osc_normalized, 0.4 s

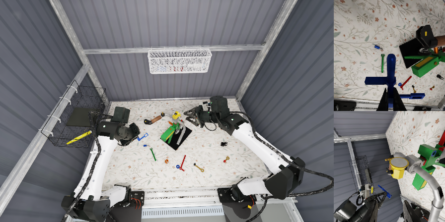R 331 -39 307, 43 79 -44, -27 -36 -89, 36. L 254 234 250, 39 -21 -90, 40 -84 37, 8. Camera -118 74 898, 64 -1 -77, -3 -100 -1

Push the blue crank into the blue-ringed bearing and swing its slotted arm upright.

[0.000, 0.023, 0.045, -0.003, -0.301, 0.018, 0.22, -0.027, -0.150, 0.331, -0.244, -0.164, 0.061, 1.00]
